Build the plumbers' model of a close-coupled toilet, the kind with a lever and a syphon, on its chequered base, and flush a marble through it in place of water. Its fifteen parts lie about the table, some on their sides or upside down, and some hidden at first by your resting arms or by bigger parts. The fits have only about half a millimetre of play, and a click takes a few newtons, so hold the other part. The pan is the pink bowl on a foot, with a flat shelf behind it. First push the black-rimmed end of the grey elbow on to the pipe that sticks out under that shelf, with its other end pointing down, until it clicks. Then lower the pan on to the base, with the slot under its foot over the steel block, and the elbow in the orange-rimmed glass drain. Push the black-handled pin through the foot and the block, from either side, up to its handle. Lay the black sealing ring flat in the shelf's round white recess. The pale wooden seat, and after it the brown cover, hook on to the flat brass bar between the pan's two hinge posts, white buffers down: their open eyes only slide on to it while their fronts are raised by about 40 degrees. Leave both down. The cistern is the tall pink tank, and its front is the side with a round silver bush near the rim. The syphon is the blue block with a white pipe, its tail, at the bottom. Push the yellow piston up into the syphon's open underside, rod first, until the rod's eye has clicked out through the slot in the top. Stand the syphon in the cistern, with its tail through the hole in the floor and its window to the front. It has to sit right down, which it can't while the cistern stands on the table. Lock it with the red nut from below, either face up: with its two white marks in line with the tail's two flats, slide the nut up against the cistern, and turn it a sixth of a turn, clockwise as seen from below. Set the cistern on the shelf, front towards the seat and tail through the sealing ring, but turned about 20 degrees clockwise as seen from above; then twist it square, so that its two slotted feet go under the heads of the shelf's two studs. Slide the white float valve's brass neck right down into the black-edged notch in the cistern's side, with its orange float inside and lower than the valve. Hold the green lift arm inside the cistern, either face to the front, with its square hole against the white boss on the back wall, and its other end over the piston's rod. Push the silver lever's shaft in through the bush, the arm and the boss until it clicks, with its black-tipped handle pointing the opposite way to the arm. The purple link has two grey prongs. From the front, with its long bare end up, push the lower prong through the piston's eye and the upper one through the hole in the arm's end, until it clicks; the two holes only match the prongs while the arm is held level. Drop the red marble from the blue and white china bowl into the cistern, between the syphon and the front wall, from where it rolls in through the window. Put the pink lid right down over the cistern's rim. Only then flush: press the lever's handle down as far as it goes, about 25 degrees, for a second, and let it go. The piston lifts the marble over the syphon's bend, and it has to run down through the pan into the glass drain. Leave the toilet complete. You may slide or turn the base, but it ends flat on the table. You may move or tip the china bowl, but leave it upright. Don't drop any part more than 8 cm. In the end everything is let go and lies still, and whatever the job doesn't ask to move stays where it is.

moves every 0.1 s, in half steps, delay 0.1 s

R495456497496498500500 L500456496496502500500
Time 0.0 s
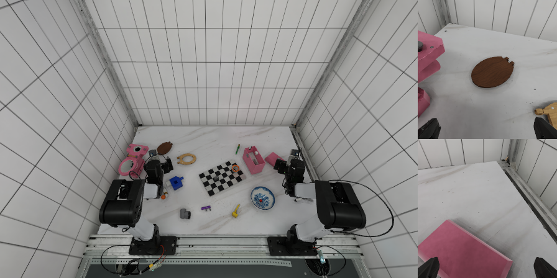C551 R609704380527540588595502470094 L432702384484538591598495519094

R490414494490494501500 L501412491490504501500
R485370493488492500500 L503366490487506502500
R484348495487490502500 L504346493486508501500
R477384479468486502500 L507388476464512502500
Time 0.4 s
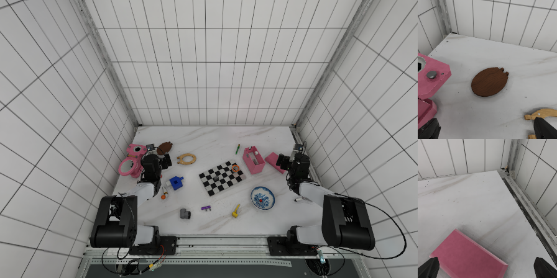C551 R609689380526540588596503471094 L433685384486537592598494518094

R469424463450482502500 L510438460444518504500
R462460451440476503500 L515476448432520504500
R455476443437474504500 L517490440431524505500
R451490438437472504500 L519500437432524504500
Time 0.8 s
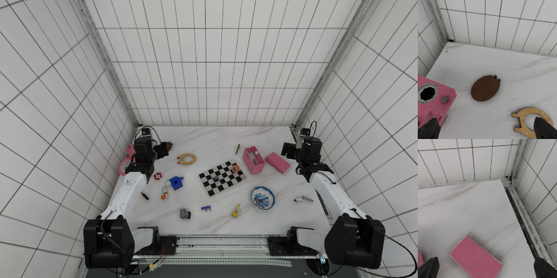C551 R606670379520552583597500477094 L435667383492551585599497511094

R450496440440472503500 L518506439434524505500
R451504442440470503500 L518510439435524503500
R451504442440470503500 L518506439438524502500
R451498442441470504500 L519498437440526503500
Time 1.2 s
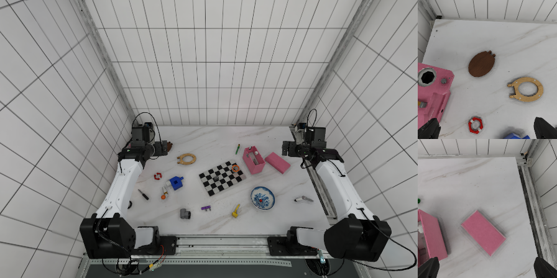C551 R601665373509572569599498489094 L438665377499573568600500501094

R451490442444470504500 L521492438442526503500
R453488439444470504500 L520490435442526503500
R453488434443472505500 L521490433441526502500
R466496444456478504500 L516496442455520501500
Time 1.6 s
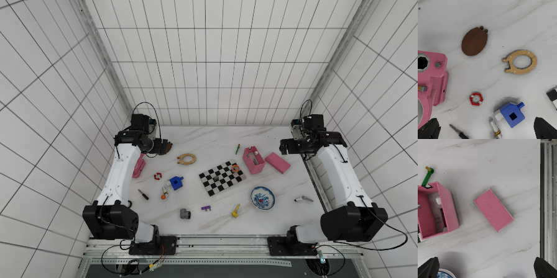C551 R595661369500586551600498502094 L441662372504587548600500490094

R475504452468486502500 L511504451469514500500
R486508461480490502500 L509508458481510500500
R488502477490492501500 L507502474488506500500
R491498488495494501500 L507498485494506499500
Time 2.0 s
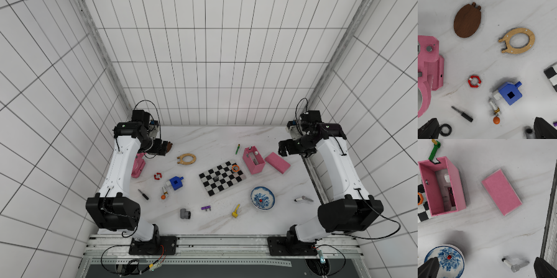C551 R593661363497593538600500508094 L441663367506594535599499485094

R491496492497496501500 L506496490
R491494495 L506494494
R494494499 L504494498
R497496501 L502494501
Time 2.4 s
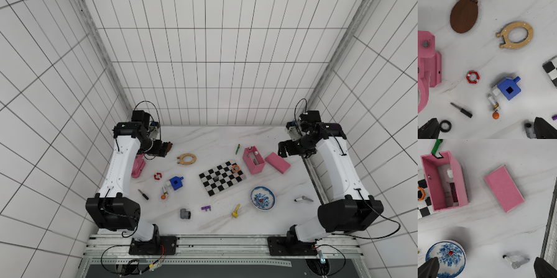C551 R592661362496593536600501509094 L442663365507594532599498483094

hold
hold
hold
hold
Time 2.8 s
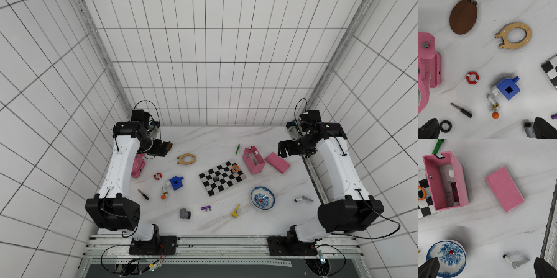C551 R591661362496593536600501510094 L442662365508594533598498482094

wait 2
L513520482497514505468
L527536463494530510468
L538550444489542514482
L536546436491548518500
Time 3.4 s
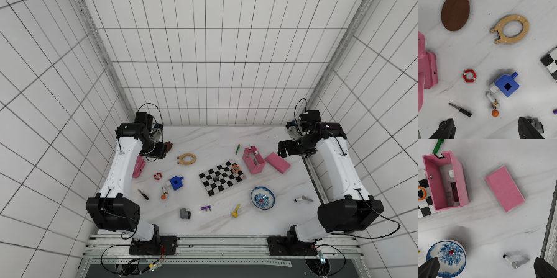C551 R591661362496593536600501510094 L446666362509596528597498474063

L532540440496548519500
L529542440495548520500
L528544442495548520500
L528548442495550520500
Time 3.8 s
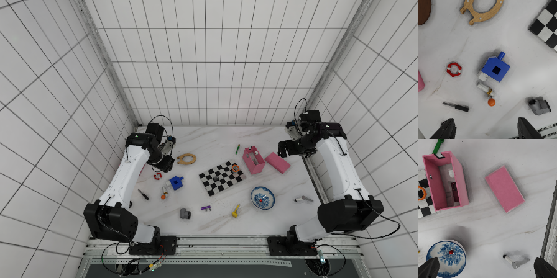C551 R591661362496593536600501510094 L454674352509598519586502450062

L528548442495548520500
L526548441495548520500
L527548444495548520500
L525550443495548520500
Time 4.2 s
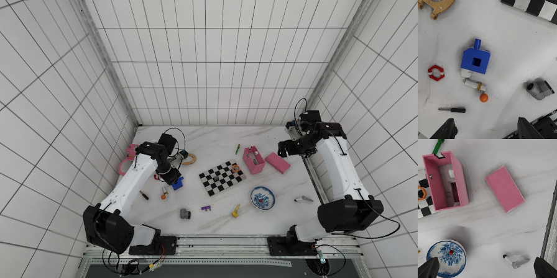C551 R591661362496593536600501510094 L461682341506599511569504428062

L525548443495548520500
L523548442493546519500
L523548442493546519500
L523550442493546519500
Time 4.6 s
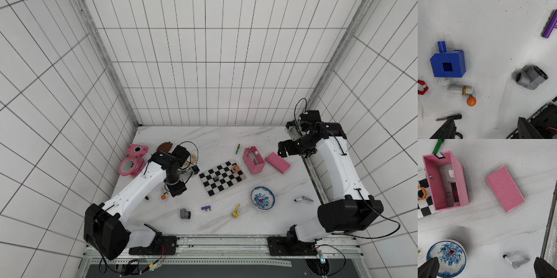C551 R591661362496593536600501510094 L468690331500600505546504411062

L523552442493546519500
L522552443493546519500
L508536463496530514500
L506536466496526514500
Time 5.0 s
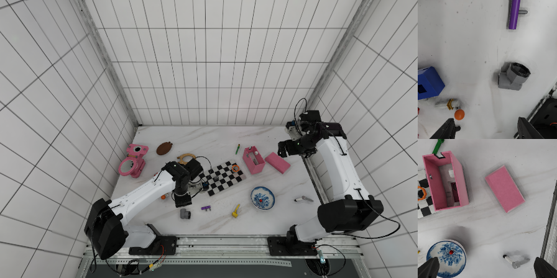C551 R591661362496593536600501510094 L475698321494600501521503402062

L505534468496524514500
L507538465495526516500
L499530474496518514500
L493526480497514512500
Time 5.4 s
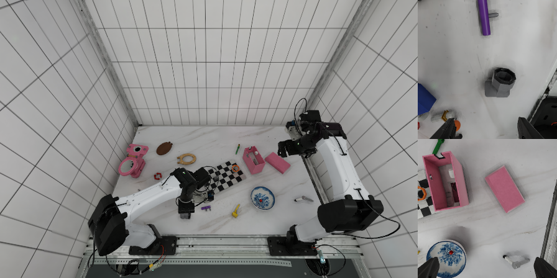C551 R591661362496593536600501510094 L478702316490600500506501400062

L492522481498514511500
L493524480497514512500
L492522481497512512500
L490522482497510512500
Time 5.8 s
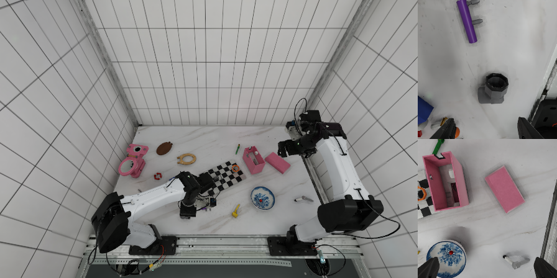C551 R591661362496593536600501510094 L480704313488599500499499400062

L489520484498510511500
L487520483498510511500
L488520486498510511500
L484516488498506511500
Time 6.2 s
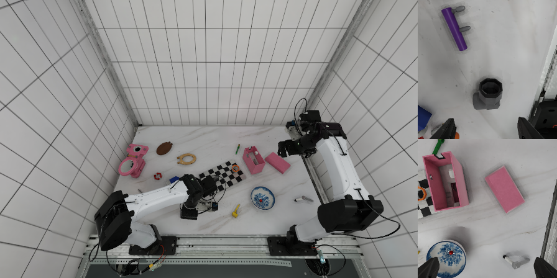C551 R591661362496593536600501510094 L482706311487599499493498400062

L482512491498504511500
L480510495499502509500
L480508495499502509500
L480508495499500509500
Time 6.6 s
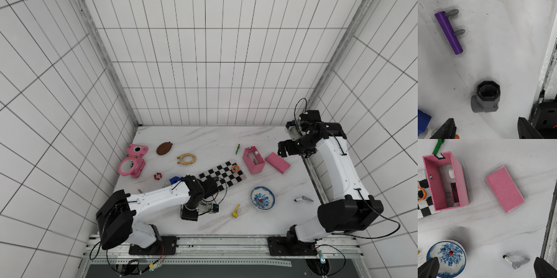C551 R591661362496593536600501510094 L482707310486599499491498400062

L480508495499500509500
L481508496500500507500
L486504496500500507500
L492502498
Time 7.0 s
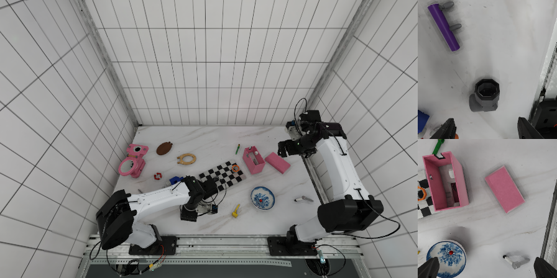C551 R591661362496593536600501510094 L480708310484599499491497400062

L496498500
hold
hold
hold
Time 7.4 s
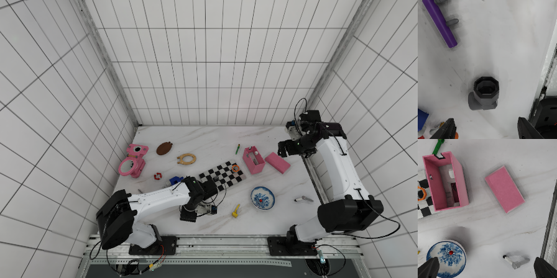C551 R591661362496593536600501510094 L480708310482598499490497401062

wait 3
L498520503
L495536504499498497500
L494548506
L498546508
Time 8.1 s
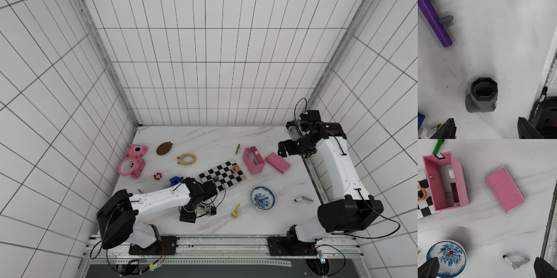C551 R591661362496593536600501510094 L478711309480598498491496401062

L505538510
L508532510501500494500
L507528509
L507520509
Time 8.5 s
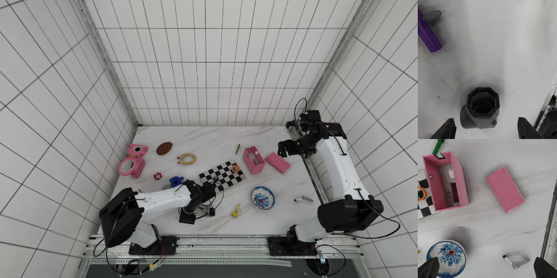C551 R591661362496593536600501510094 L477716309480598498491496400062

L503518507
L504518505
L501522503
L501522503
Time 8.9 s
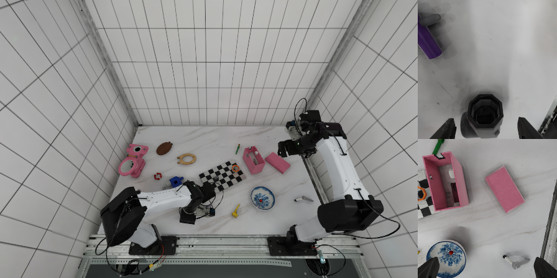C551 R591661362496593536600501510094 L477718310481598498491496400062

L502516504
L504510505
L504508505
L502506504
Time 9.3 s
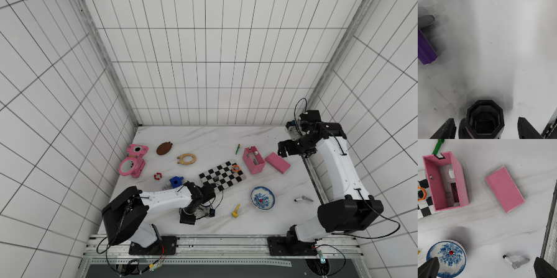C551 R591661362496593536600501510094 L478720310481598498491496400062

L501506503
L499504502
hold
hold
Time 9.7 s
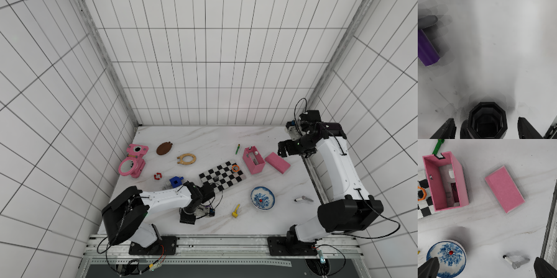C551 R591661362496593536600501510094 L477721310482598498491497400062

hold
hold
L501500498498500499460
L501500498498500499460
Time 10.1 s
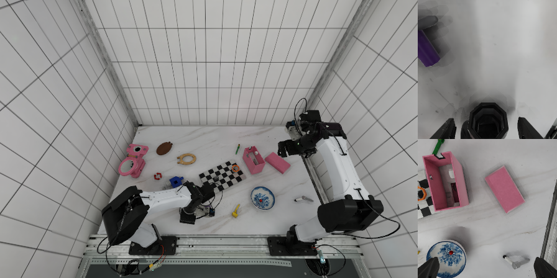C551 R591661362496593536600501510094 L477721311482598499491497400053

L501500498500500500460
L501500498500500500468
L501500498500500500468
L501500498500500500468
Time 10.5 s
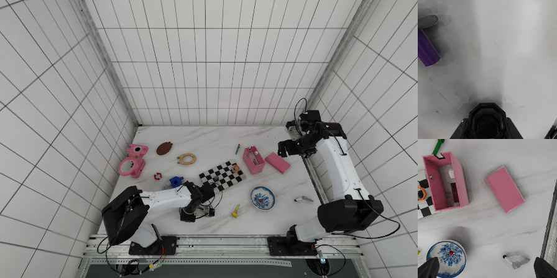C551 R591661362496593536600501510094 L477721311482598499491497400034

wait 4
R471498490508502507460 L502476501497496498490
R441494481517504515460 L505454503495492497490
R421492472523508521474 L507434504493490496490
R416484466527512525495 L515432514493482491490
